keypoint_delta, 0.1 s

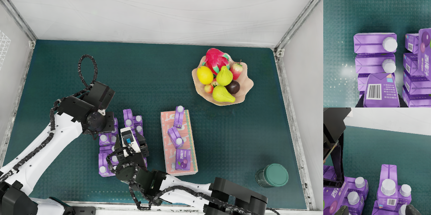R -107 776 231, -32 27 91, 95 3 33, 58. L -189 781 260, 2 99 17, 99 -4 11, 29. Camera 907, 1 92 39, 100 -2 0

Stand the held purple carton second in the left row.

R501510504513508507515501500 L497506491482503491493498491
